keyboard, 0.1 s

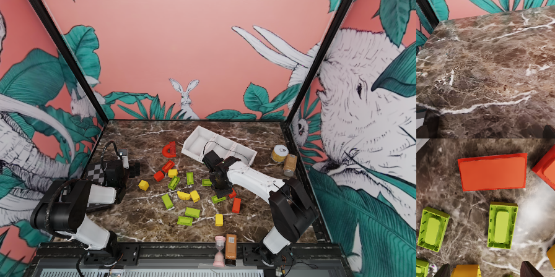R 57 803 362, -4 99 14, 37 14 -92, 55. L -397 805 504, -21 42 88, 97 20 14, 91. Camera 887, 1 77 63, 100 -1 0

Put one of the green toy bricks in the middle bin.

R> f2 s1
